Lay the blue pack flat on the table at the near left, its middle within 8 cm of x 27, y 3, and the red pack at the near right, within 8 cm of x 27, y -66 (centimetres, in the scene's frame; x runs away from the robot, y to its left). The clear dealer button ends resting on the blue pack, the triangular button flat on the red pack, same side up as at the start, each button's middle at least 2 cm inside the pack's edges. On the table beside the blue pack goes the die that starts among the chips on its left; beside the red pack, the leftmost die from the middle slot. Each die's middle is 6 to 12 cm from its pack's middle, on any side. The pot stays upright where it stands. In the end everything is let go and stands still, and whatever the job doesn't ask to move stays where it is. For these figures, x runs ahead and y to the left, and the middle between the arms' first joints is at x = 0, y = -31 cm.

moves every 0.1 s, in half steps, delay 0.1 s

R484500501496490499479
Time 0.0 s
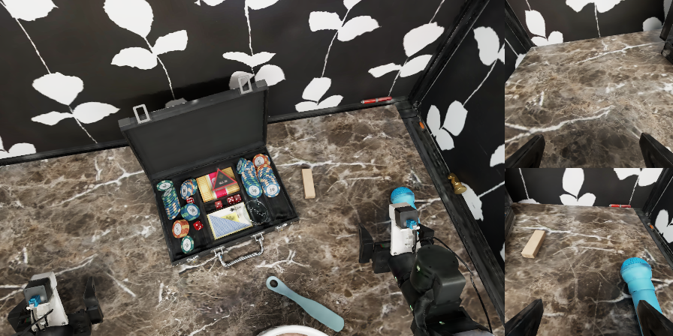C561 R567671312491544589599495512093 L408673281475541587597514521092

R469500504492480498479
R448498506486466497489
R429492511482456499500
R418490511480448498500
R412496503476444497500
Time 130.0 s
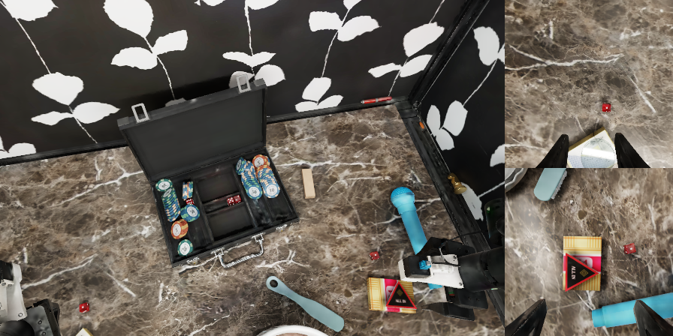C561 R578668281461592500508503600086 L407663267484589543594499535045

R498480500
R498486500
R500492500
R500492500
R500492500
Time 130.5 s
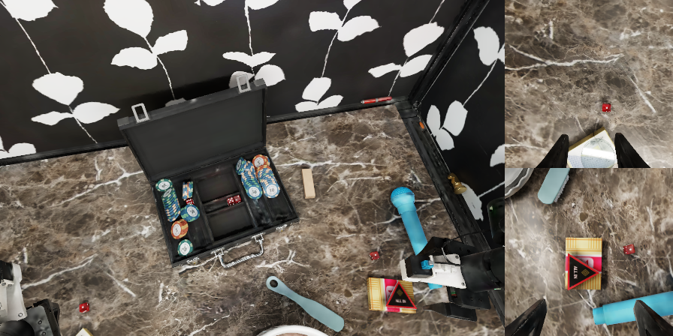C561 R578666281461592501508503600086 L407663267484589543594499535045

R500492502
R500494502
R500494502
R500492502
R500494502
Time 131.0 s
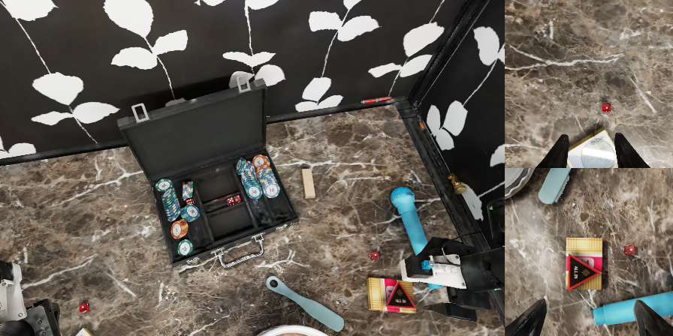C561 R578666281461592501508503600086 L407663267484589543594499535045

R500494502
R500494502
R500492502
R500494502
R500494502
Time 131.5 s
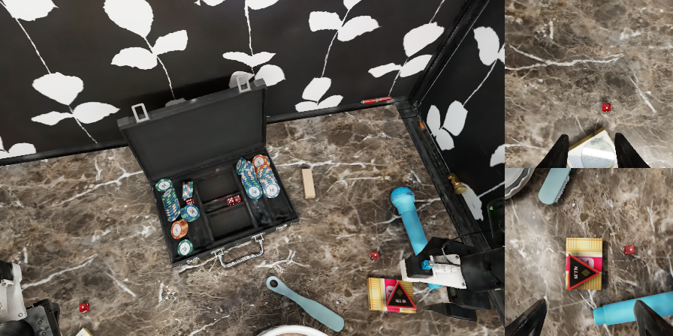C561 R578666281461592501508503600086 L407663267484589543594499535045

R500494502
R502494502
R502494502
R502494502
R500496502
R500496502
R500496502
done
